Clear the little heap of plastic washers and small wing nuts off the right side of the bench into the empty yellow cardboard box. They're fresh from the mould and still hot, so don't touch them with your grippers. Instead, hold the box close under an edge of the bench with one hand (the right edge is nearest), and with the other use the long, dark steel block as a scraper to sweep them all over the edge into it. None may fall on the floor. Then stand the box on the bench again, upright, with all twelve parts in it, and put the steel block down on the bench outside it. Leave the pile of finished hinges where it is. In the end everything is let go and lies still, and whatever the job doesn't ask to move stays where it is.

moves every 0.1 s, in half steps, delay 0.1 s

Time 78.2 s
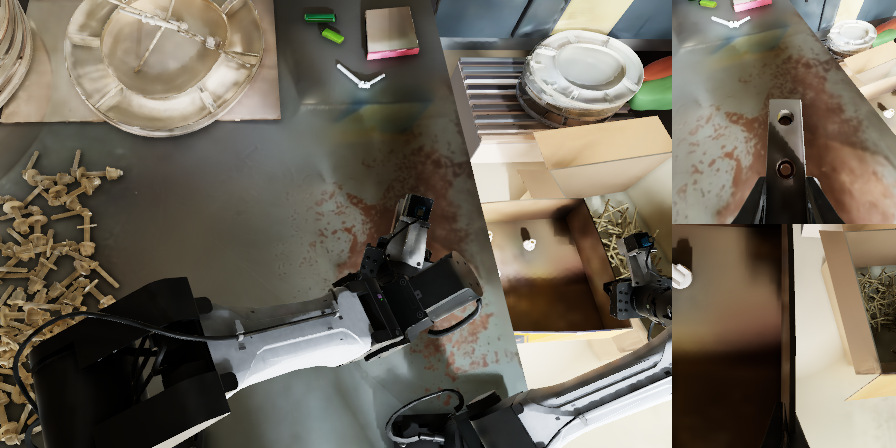C565 R650701319498587549599496511003 L537654319519558579597499477029

L444512497501484515490
L448514496501486516490
L448514496501486516490
L448514496501486516490
L446512495501486515490
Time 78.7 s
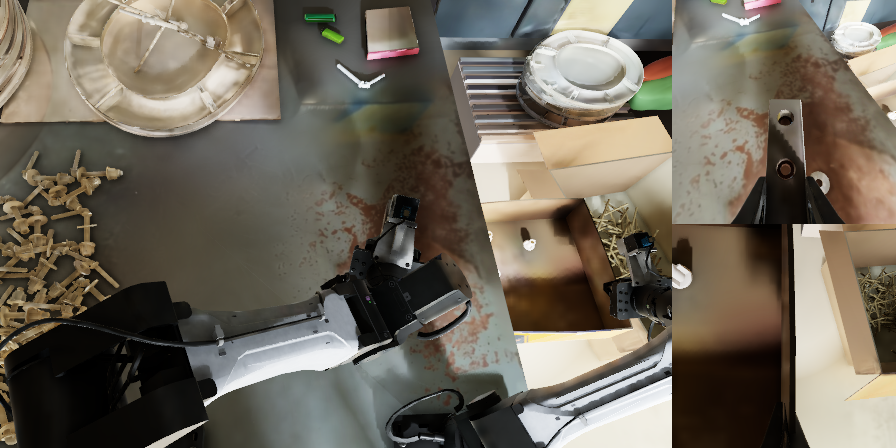C565 R650701319498587549599496511003 L534654318518558579598497480029

L448512496501486516490
L455512499503488517490
L461514500503488517490
L463516501502490519490
L463514501503490517490
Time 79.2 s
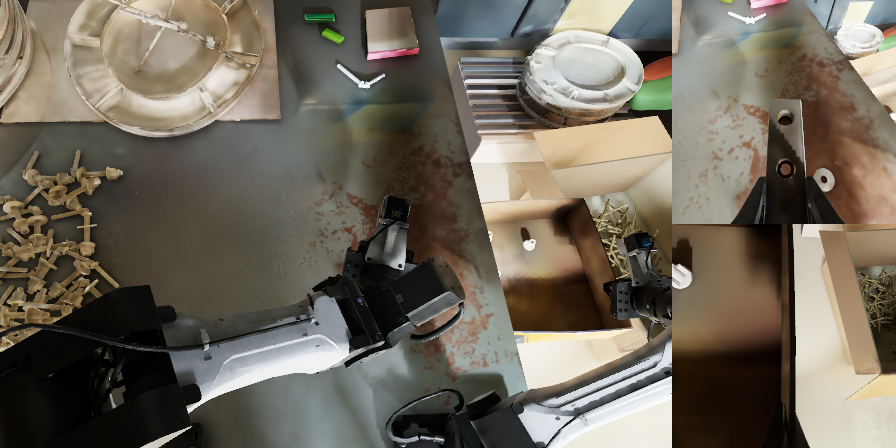C565 R650701319498587549599496511003 L531653318517559579598496481029

L463514501503490517490
L467514500503490517490
L474510499501492515490
L484506501500496510490
L492504500
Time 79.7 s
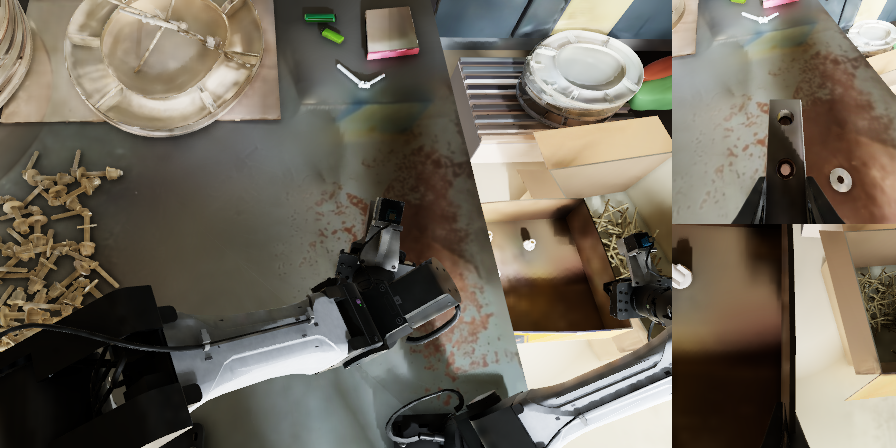C565 R650701319498587549599496511003 L527655318510558580599503485029

L500504500
hold
hold
hold
L504504499500492500490
L503508496500484502490
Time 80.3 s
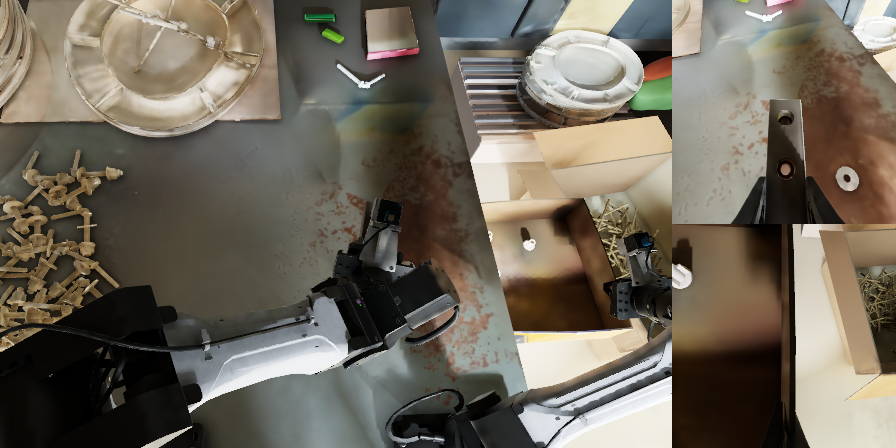C565 R650701319498587549599496511003 L526655317509559580599504486029

L505514493501468504490
L506522489501456506490
L504530480500450510490
L491534474497446514490
L474538475498444518490
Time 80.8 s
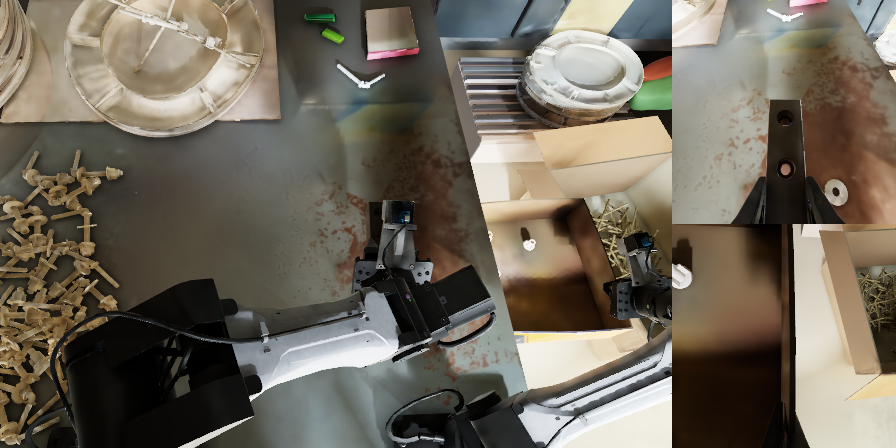C565 R650701319498587549599496511003 L531656318493559581600502507029

L464542475498442522490
L460560478497454524490
L458574477495468525490
L456576477493482525490
L461572480491490525490
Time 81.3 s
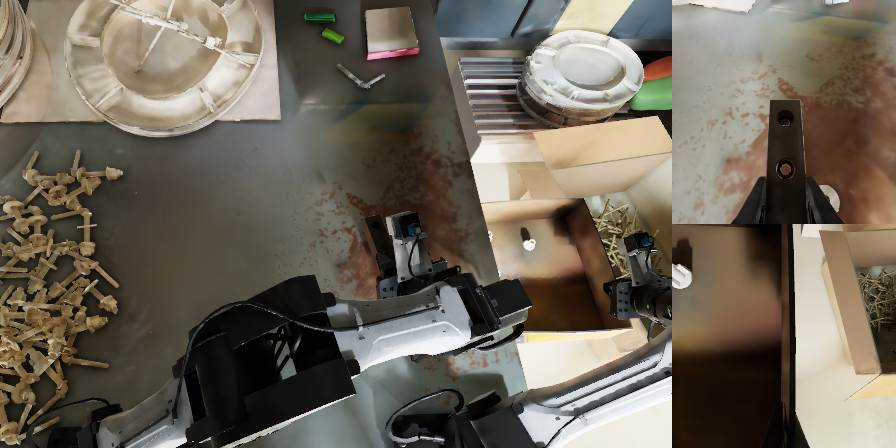C565 R650701319498587549599496511003 L534664316473560575594500534029

L476566477486496520507
L487566473483500515500
L495554476483504515500
L500542480485508515500
L507542483484512517500
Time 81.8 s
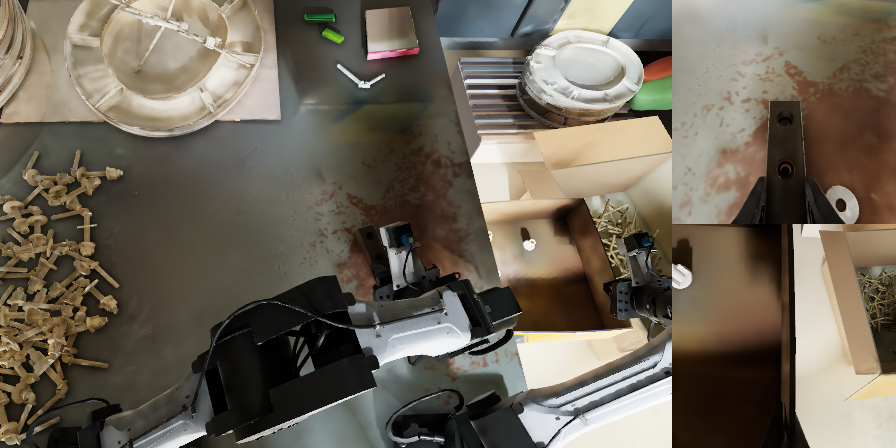C565 R650701319498587549599496511003 L534671316471561573593500537029

L513542484484516519500
L521542486484518519500
L527544487484520519500
L533544488484522519500
L535546487484524519500
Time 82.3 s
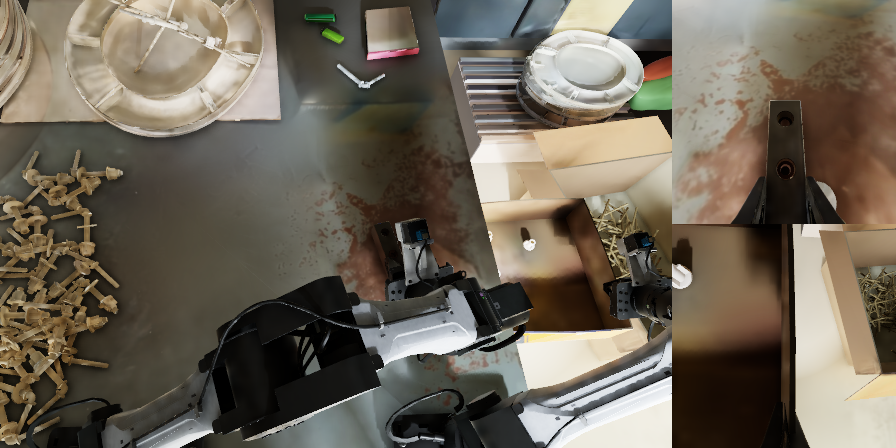C565 R650701319498587549599496511003 L541671318477562575595500530029

L540548485484526519500
L542548484484528519500
L546550483484530519500
L549550481484530519500
L553552480484530517500
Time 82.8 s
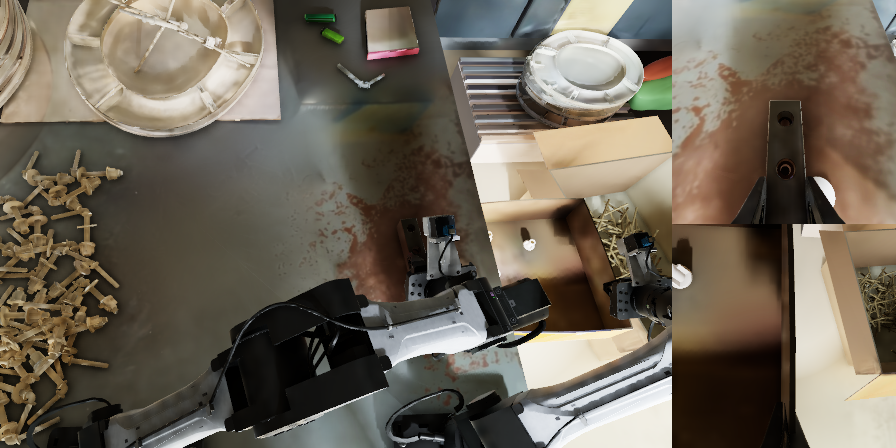C565 R650701319498587549599496511003 L550671320486562577598500517029

L555552478484530517500
L556554476485532515500
L556554474485532515500
L556556473485532515500
L561556471485532513500
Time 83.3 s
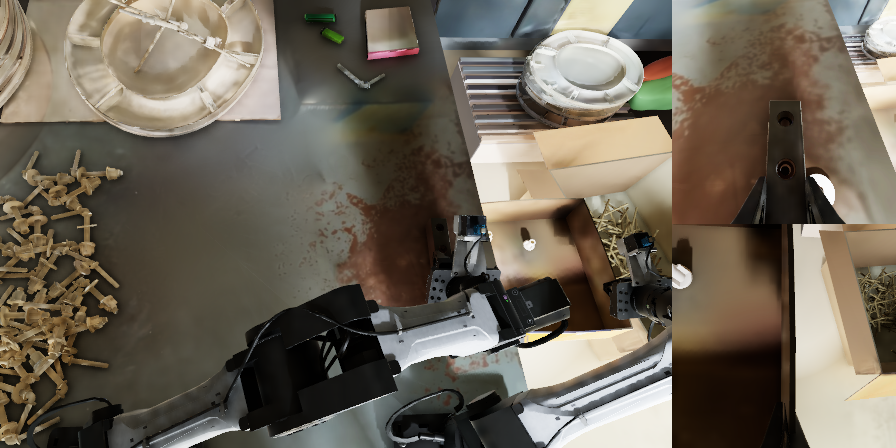C565 R650701319498587549599496511003 L561671321496562578600502503029

L563556470485532513504
L564558466485534513500
L564558464484534511490
L564558464484534511490
L562552464486532509490
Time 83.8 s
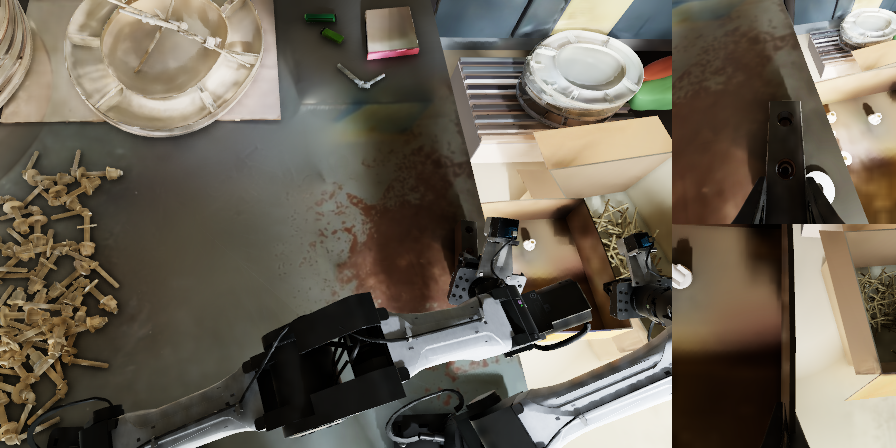C565 R650701319498587549599496511003 L572671320507562578599503489029

L562548465488530508490
L557540469491528506490
L558530473493526505490
L552506484500520500490
L548480495505516495490
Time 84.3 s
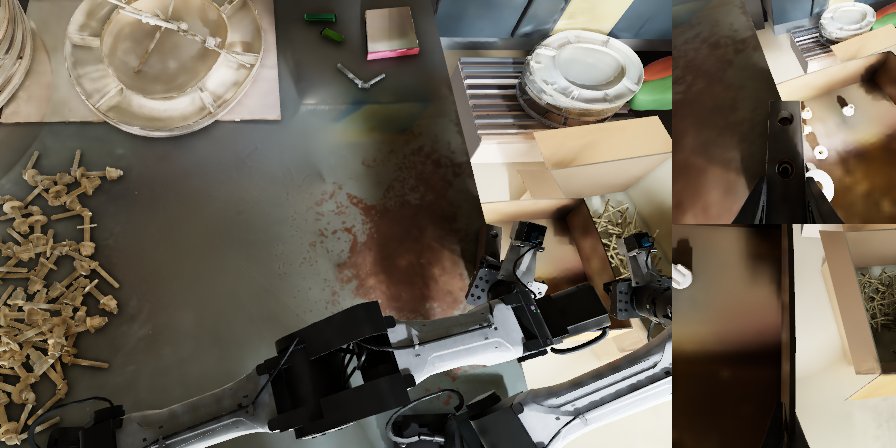C565 R650701319498587549599496511003 L582671319515562577597504478029

L533452500509512494490
L523428507514508491490
L508410510519506487490
L497386514521504486490
L468390508517500485490
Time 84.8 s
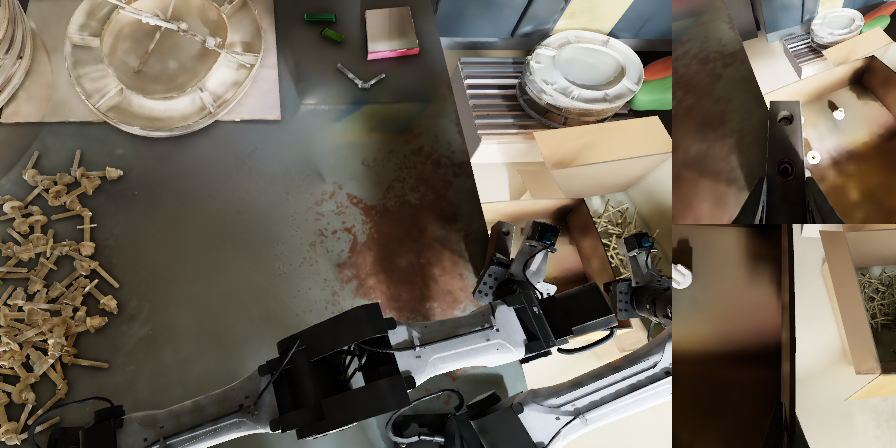C565 R650701319498587549599496511003 L583668319518559579596506473029

L450394504516498483490
L454412505511496484490
L447432508509496485490
L443452509505494485490
L424468501502494490490
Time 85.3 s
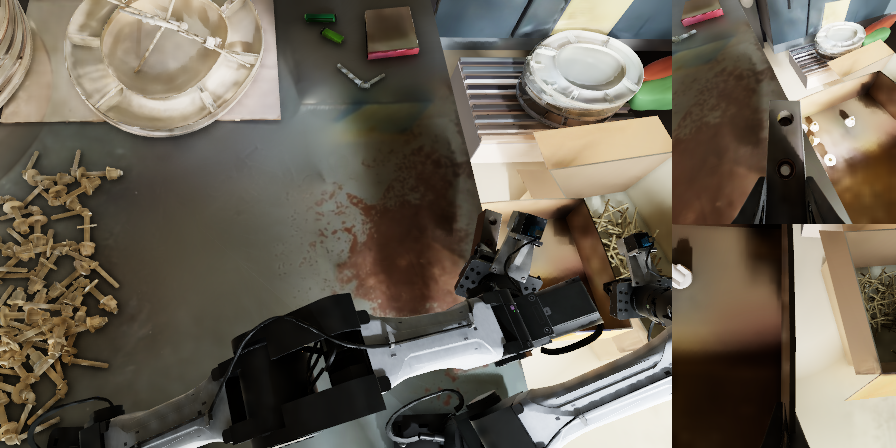C565 R650701319498587549599496511003 L572659319518555582596506475029

L447466502502496490490
L451460502503496486490
L447458500504496482490
L429462496501494484490
L449464498501496486490
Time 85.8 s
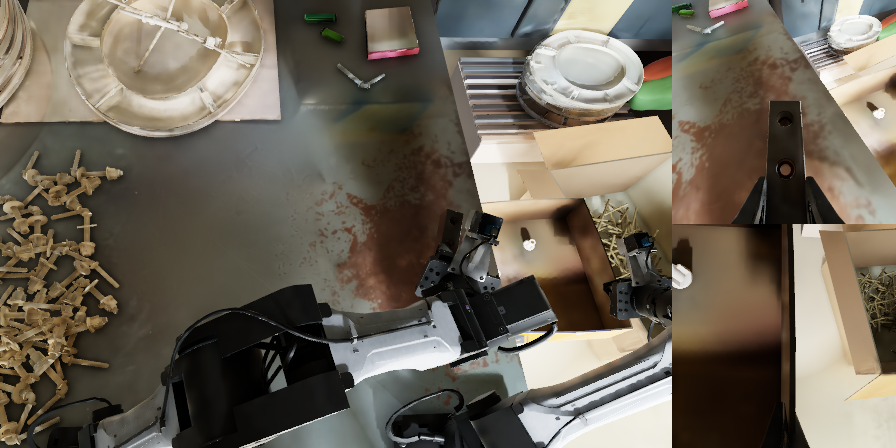C565 R650701319498587549599496511003 L555659318513556582597510478029

L451468502501496484490
L447474500499496484490
L428482494498496487490
L450482496498496489490
L452482496496498487490
